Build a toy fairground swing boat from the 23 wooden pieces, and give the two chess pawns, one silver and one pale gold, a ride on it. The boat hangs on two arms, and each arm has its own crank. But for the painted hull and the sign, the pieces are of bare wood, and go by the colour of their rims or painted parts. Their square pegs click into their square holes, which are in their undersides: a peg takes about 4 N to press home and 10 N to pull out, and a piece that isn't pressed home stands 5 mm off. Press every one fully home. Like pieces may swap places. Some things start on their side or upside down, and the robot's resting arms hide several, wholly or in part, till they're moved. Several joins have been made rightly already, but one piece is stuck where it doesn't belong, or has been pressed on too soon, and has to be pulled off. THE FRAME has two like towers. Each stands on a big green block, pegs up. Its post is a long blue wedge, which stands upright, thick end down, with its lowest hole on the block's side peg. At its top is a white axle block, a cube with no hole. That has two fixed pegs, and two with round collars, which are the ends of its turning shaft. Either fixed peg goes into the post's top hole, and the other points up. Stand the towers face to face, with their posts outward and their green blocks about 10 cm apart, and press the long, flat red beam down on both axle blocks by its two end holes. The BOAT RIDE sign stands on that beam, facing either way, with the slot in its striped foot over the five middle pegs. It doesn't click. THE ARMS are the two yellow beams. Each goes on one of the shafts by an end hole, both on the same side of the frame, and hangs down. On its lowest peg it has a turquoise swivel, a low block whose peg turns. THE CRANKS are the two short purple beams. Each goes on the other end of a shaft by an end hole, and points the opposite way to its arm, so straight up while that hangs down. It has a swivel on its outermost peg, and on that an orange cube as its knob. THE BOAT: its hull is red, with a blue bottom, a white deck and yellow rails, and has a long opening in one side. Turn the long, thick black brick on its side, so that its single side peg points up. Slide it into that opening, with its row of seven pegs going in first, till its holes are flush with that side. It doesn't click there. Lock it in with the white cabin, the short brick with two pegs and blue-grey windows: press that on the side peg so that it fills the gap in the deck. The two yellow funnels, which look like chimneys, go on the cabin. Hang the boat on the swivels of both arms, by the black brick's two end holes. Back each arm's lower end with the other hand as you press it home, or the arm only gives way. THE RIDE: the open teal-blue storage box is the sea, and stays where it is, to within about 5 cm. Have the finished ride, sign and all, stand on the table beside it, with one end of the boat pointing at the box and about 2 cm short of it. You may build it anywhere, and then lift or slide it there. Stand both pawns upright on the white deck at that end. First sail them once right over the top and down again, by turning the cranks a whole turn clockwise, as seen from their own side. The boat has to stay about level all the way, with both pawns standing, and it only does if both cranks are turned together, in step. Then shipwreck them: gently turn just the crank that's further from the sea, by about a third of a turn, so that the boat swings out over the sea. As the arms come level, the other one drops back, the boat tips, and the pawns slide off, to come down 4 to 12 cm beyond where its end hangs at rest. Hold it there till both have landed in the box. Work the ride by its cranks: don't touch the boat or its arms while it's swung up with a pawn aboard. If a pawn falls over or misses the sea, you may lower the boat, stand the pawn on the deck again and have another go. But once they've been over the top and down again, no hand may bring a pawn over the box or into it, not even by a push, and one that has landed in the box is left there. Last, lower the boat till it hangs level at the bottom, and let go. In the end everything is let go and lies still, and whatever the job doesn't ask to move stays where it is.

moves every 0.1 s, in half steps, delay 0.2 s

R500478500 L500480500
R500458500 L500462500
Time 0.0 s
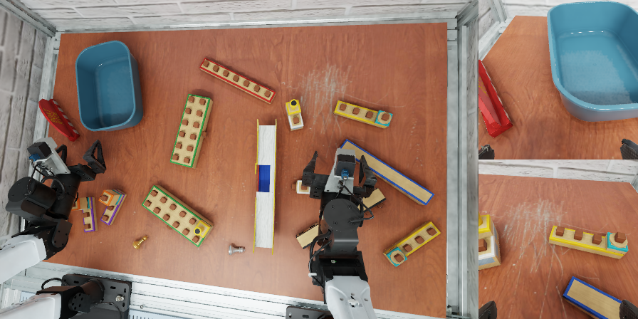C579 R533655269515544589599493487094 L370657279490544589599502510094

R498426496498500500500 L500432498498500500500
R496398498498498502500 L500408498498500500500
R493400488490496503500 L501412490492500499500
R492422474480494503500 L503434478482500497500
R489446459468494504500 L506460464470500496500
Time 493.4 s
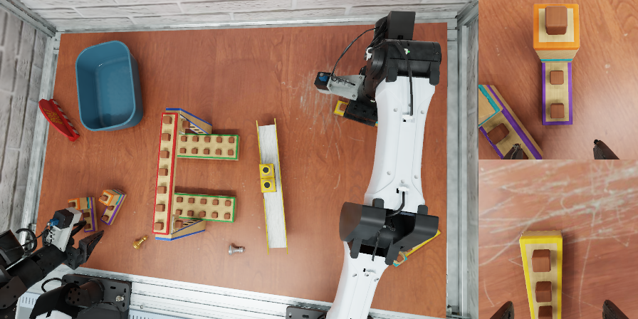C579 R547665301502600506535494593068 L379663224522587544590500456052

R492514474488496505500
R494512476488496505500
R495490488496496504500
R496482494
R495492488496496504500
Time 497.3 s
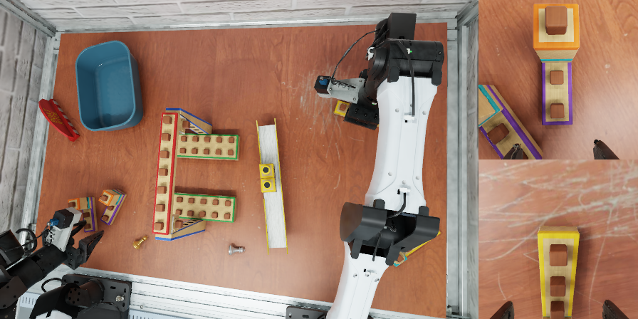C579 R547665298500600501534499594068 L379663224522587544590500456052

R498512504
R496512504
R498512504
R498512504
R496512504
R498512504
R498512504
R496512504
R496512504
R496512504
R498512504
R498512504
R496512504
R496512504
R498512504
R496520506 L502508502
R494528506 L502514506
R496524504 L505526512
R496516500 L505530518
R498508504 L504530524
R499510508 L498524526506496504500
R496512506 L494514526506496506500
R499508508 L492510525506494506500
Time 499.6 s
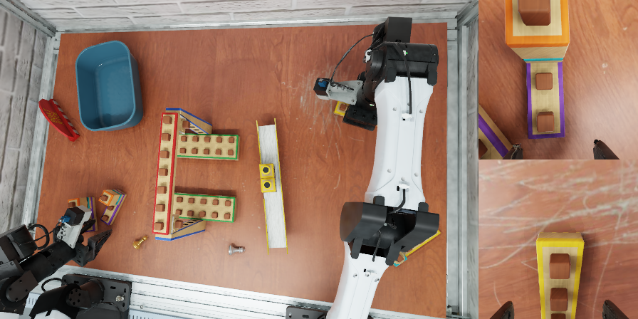C579 R547669298500600500534500594068 L381669224525588541589497454052

R499508508 L494508524506496506500
R499502508506500500500 L493510518504496506500
R499496510506500500500 L493510514504496506500
R499490512508500499500 L493508514504496506500
R499492512508500499500 L493506514504496506500
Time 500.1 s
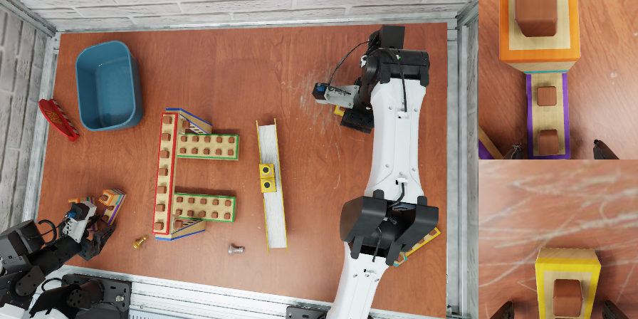C579 R546674297500600497534503594068 L382671226525587542589497454052

R499494508506500500500 L493504512502496504500
R499494508506500500500 L493504510502496504500
R499494508 L493502508502496504500
R498496506 L493502508504496504500
R498496506 L492502507502498504500
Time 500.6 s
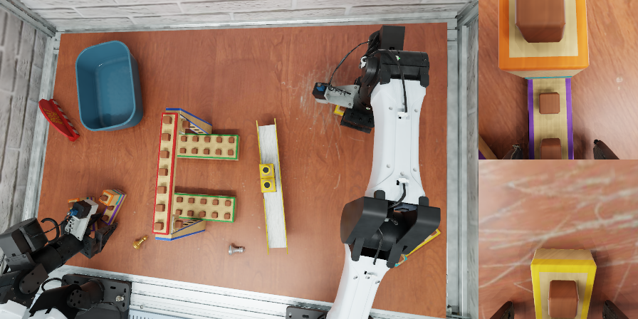C579 R547674297500600499534501594068 L382672228524587543589498454052

R498496506 L494502504
R498496506 L492500507
R498496504 L492500507502498504500
R498496504 L492500507502498504500
R498496502 L494498506502498506500
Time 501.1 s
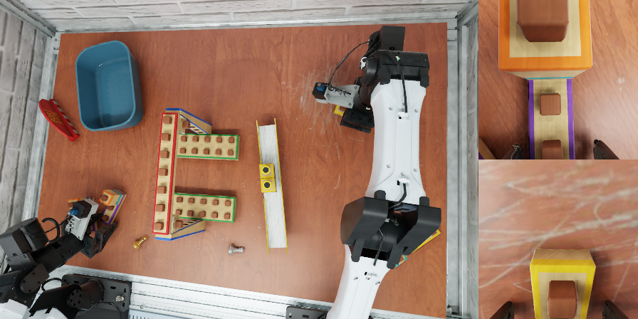C579 R547674297500600499534501594068 L382673228524587543589498454052

R498494502 L494498506502498506500
R498494502 L492500505
R498494502 L492500505
R498494502 L492500505
R498494502 L492500505
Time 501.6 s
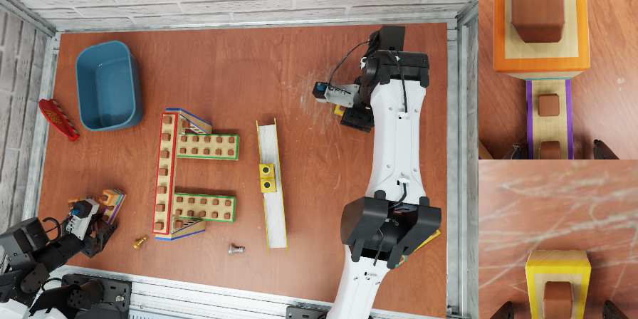C579 R547675298500600500534500594068 L382673228524587543589498454052

R498494502 L492500505
R498494502 L492500505
R498496502 L494500504
R498496502 L496500504
R498496502
R498496502
R498496502
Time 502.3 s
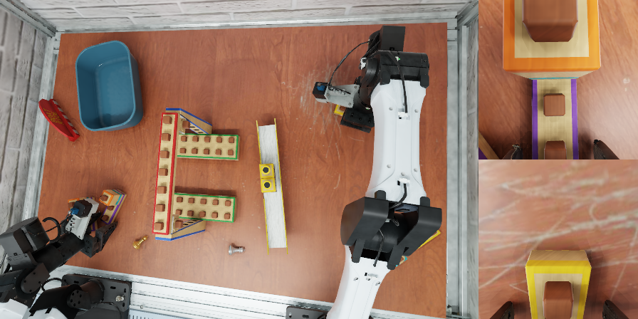C579 R547674298500600500534499594068 L381673228522587543589499455052

R498496502
R498496502
R498496502
R498496502
R498496502
R498496502
R498496502
R498496502
R498496502502500502460 L500500500500500500460
R498496502502500502460 L500500498500500498460
R500496502502500500460 L500500500500500500466
R498496500500500500469 L500500498500500500470
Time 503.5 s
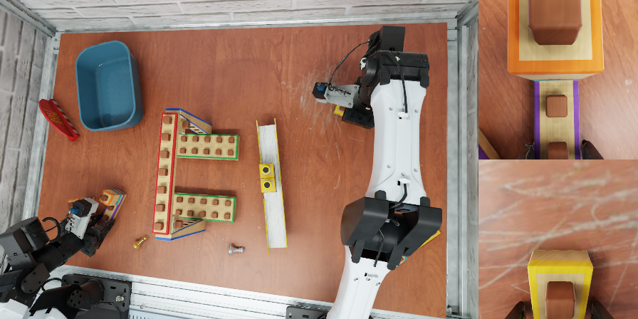C579 R547674298500600500534500594051 L381673228522587544590500455034

R498496500500500500469 L500500498500500498470
R498496500500500500470 L500500498500500498470
hold
R500496500
R500496500
hold
R500496500
R500496500
R500496500
R500496500
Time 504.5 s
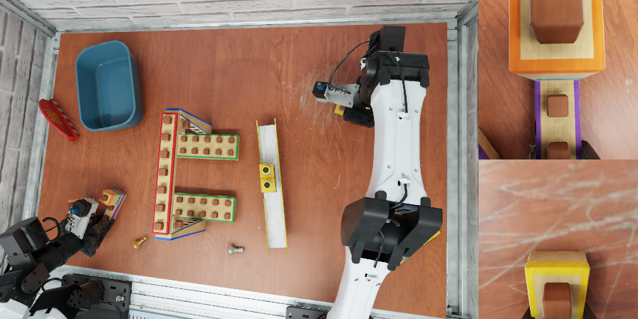C579 R547674298500600501534499594031 L381673228522587544590500456031

R500496500
R500496500
hold
hold
R500496502
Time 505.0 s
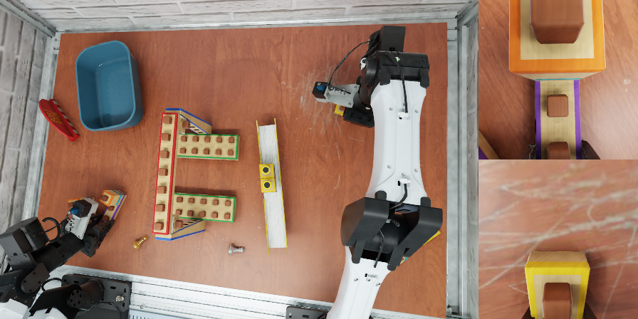C579 R547674298500600501534499594031 L381673228522587543589499455031

hold
hold
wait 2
R500484500 L500488500
R500470500 L500478500
R508448501504508506490 L511450511497498492490
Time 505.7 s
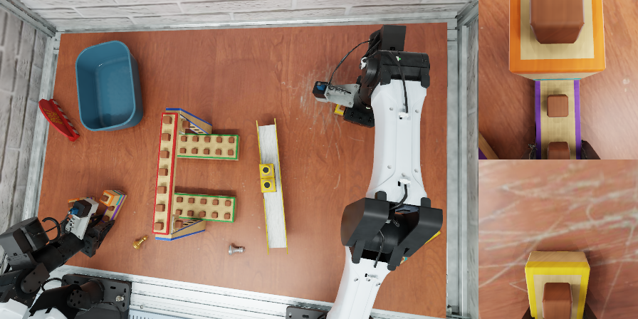C579 R547674298500600501534499594031 L381673228523587543589499455031

R516442499509518509490 L520424529497496484490
R512460501511528517490 L537416552496492470490
R508470507513538521490 L552428559493490458490
R497470522520542525490 L562444556487488449490
R486470537526542528490 L566448556484486445490
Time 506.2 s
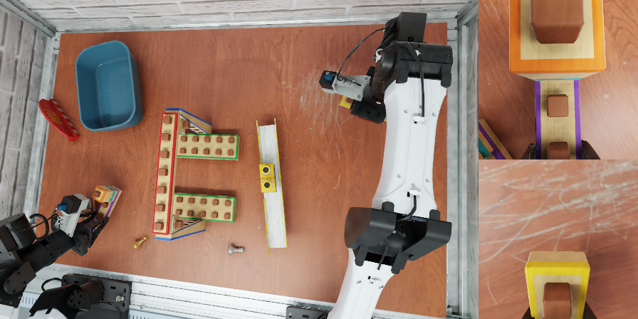C579 R548664299496600507540495591031 L384663232528586543590492456031

R477470544526542532490 L566438566490486445490
R473470548528542534490 L569428574495486446490
R471466550528544536490 L567428578494486444490
R471466546527544538490 L569426578494486444490
R467458548527542540490 L567426578494486444490
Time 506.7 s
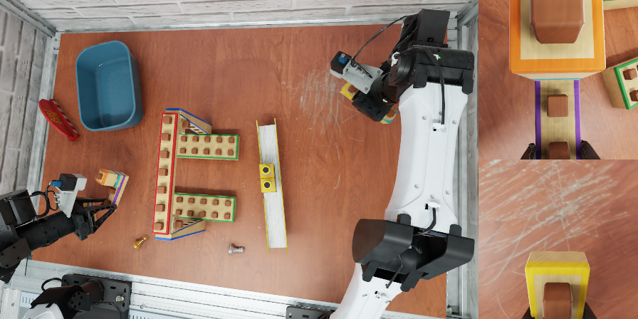C579 R546659303485597518560494580031 L394658240549580535586462465031

R463454548525540542490 L569424578494488444490
R461452545523538547490 L567424580494488444490
R457452543521536549490 L567422580496488442490
R452450537519534551490 L567420580496488442490
R450448535519532551490 L567418580496488442490
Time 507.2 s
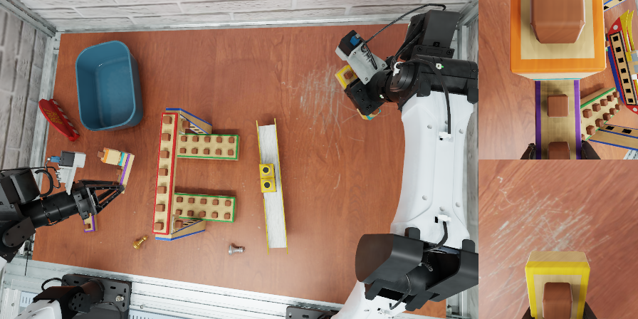C579 R540654308469589534579504561031 L406649252571562534570432479031

R444444532517530553490 L568414584498488444490
R442438530516526555490 L566412584498488444490
R440434526514524557490 L563410582501490446490
R433434522512520557490 L559410580503490448490
R425436513510516559490 L557408576503490448490
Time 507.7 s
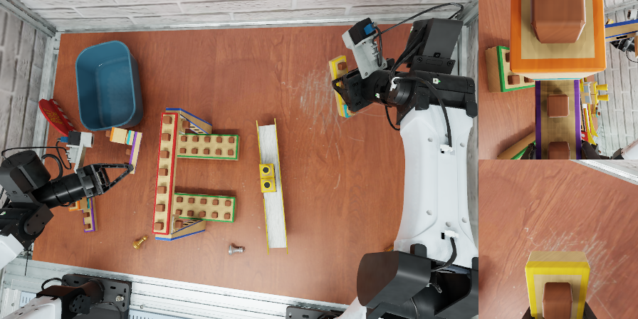C579 R532647310453576546586526545031 L417641263584541536546412492031

R418434509508512560490 L557406575505490450490
R414432502506508560490 L553406569507490451490
R414428498506504560490 L548408565507490455490
R415428489502502560490 L540412560510488461490
R415428483500498558490 L534418556512488465490
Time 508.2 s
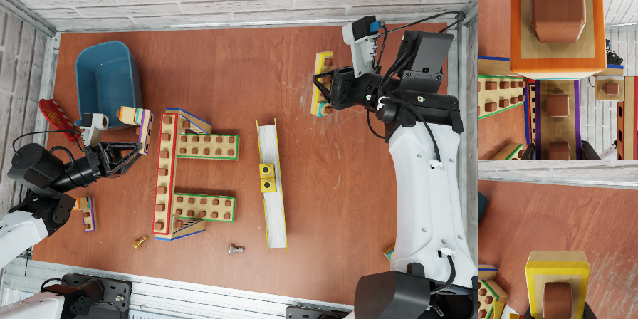C579 R520640309437558551577554534031 L427635274590520539521402503031

R412430478498494558490 L531428546512488471490
R412432470496490556490 L531438538513490477490
R411436462493486555490 L528446530513490483490
R413438455491484553490 L524452525513492487490
R434448468499486540490 L516458523513492491490
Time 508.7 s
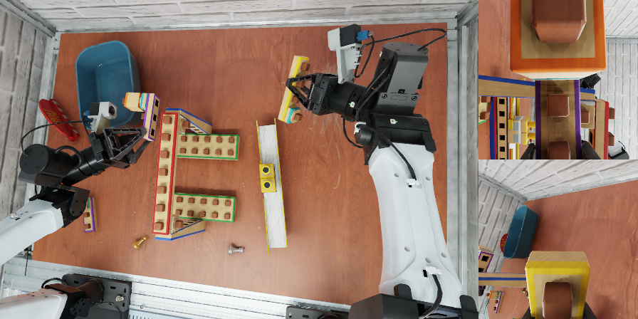C579 R506632303421539548555579527031 L433628279590507542505400506031

R435450462496484536490 L511464521514492493490
R435452456494482536490 L509466521514492493490
R443458460496484530490 L509468519514494495490
R437460452496480530490 L511468517514494495490
R434460446494478530490 L511468517514494495490
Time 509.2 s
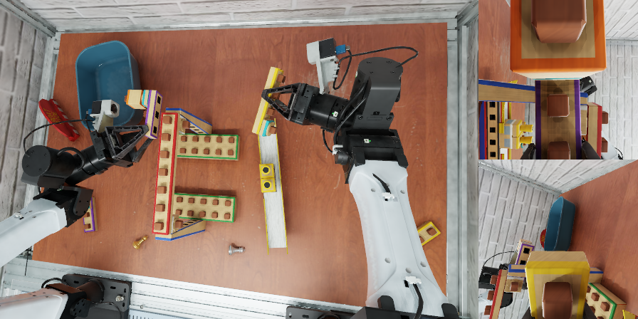C579 R495627297412524540534592521031 L435627280590505543502400506031

R443466450496480526490 L509470517514494495490
R438468442494476524490 L509470517514494495490
R436468438493474522490 L507470518514494495490
R442472442495476520490 L507470518514496495490
R440478440493476518490 L507470518514496495490
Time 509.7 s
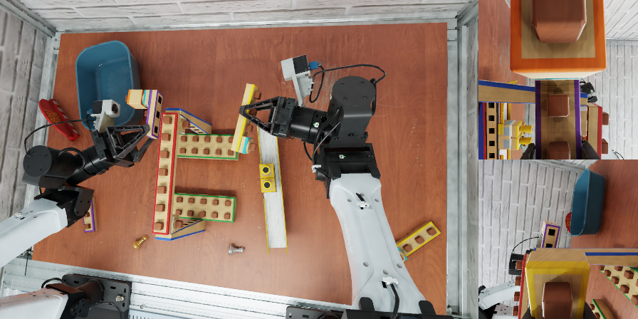C579 R483624287404512527515598511031 L436627280590505543502400506031

R442482444495478516490 L507470518514496495490
R455486453497482512490 L507468518514494495490
R457492461501484510490 L507468518514494495490
R462496470501488508490 L507468518514494495490
R462504474501490508490 L507468516514496495490
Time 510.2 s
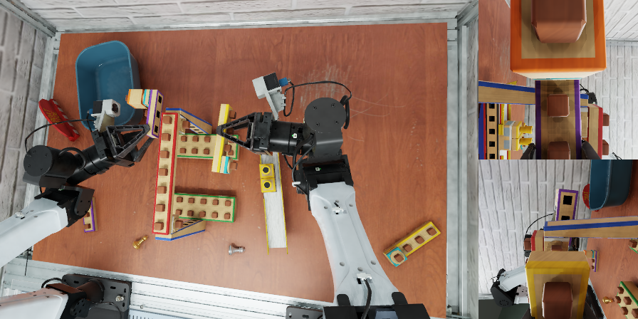C579 R472623277401504513504600501031 L436627280590505543502400506031

R471510480500492506490 L507468516514496495490
R473516488502494504490 L505472514512496495490
R478522493 L503478512510496495490
R476528496500498502490 L503482510510496497490
R478526497 L505482510508496497490
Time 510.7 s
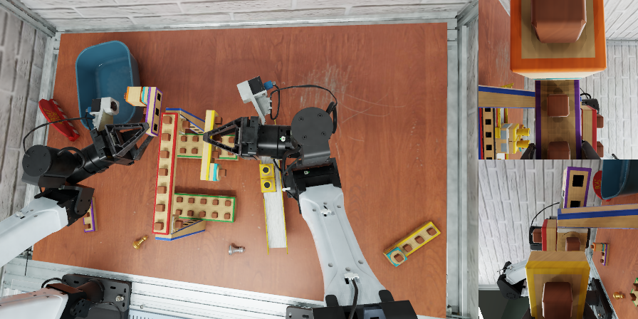C579 R467620274400501507501600501031 L436625281590503544501400504031

R478524499 L505482510508496497490
R480524501 L505482510508496497490
R480522501 L503482510508498497490
R482522503 L503482510508498497490
R484522505 L503482510508498497490
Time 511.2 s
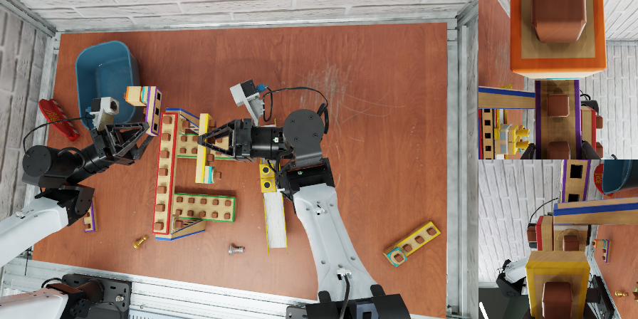C579 R464620273400501505501600499031 L436625281590503544501400504031

R486522507 L503484510508496497490
R488520507 L503484510508496497490
R490520507 L503484508508498497490
R490518507 L502486506506498498490
R492518507 L502486506506498498490
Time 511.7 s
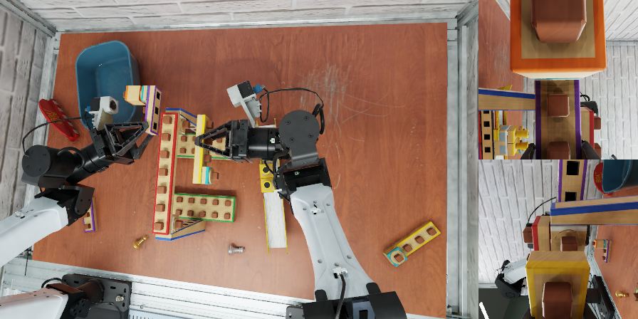C579 R463621272400501504501600499031 L436624282590502544501400503031

R492518507 L502488506506498498490
R492518507 L502488506506498498490
R490518507 L502488506506498498490
R490518507 L502488506506498498490
R492516505 L502488506506498498490
R494510502 L502490506
R496508502 L502490506
R496510502 L504492504
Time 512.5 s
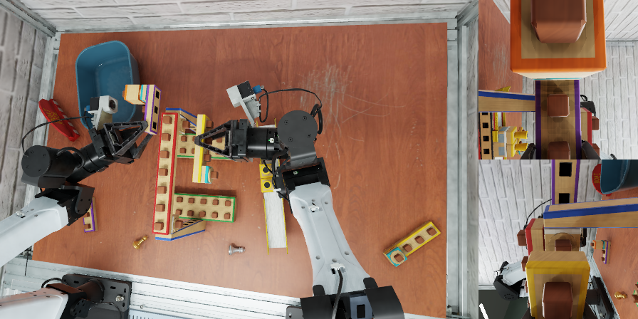C579 R463622273400501505501600498031 L436624282590501545501400502031

R494510502 L502492504
R496510502 L502492504
R494510502 L502492504
R496510502 L502492504
R496510502 L502492504
R494510502 L502492504
R494510502 L502494504
R494510502 L502496502
R494510502
R494510502
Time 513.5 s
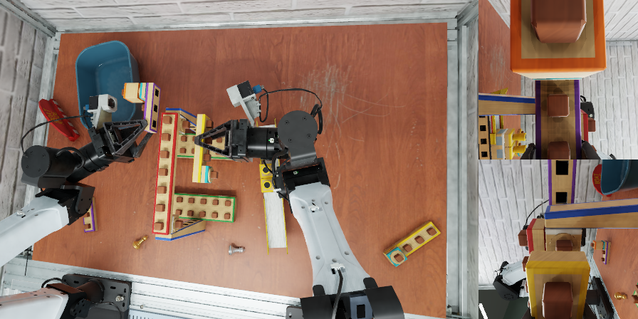C579 R463622273400501505501600499031 L437623282589500545500400501031

R496510502
R498508500
R500504498
R500504498
R502504498
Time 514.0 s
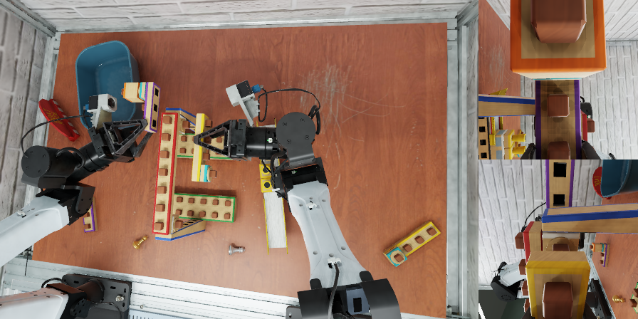C579 R462623274400500506500600501031 L437623282589500545500400500031

R502504498
R498506496
R494506496
R492506497
R490506497
R492506497
R492506499
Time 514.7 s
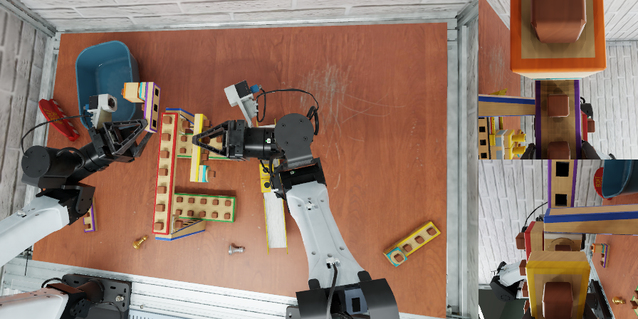C579 R461623273400500506500600502031 L437623282589500545500400500031

R494506498496500498490
R494506500
R494504500
R494504500
R494504500
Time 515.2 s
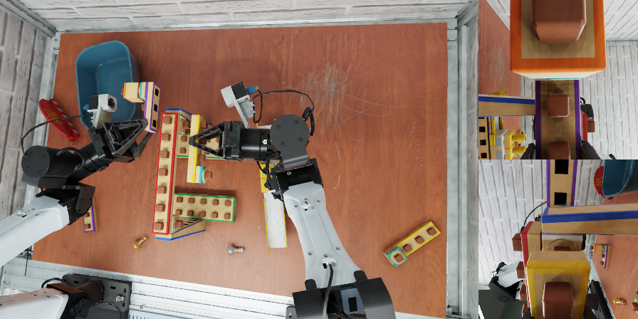C579 R460623273400500506500600502031 L437623282589500545500400500031

R496504502
R498504502
R498504502
R498504502
R498504502
R500504502
R500504502
hold
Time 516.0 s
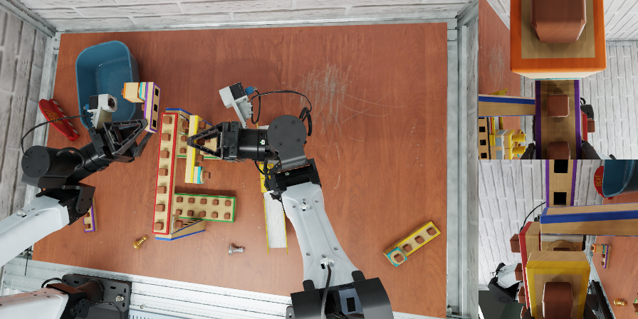C579 R459623273400500506500600501031 L437623282589500545500400500031

hold
hold
hold
hold
hold
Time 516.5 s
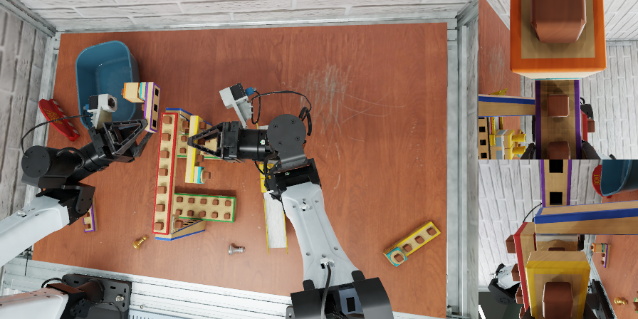C579 R459624273400501506501600499031 L437623282589500545500400500031

R500496502
R500496502
R500496502
hold
hold
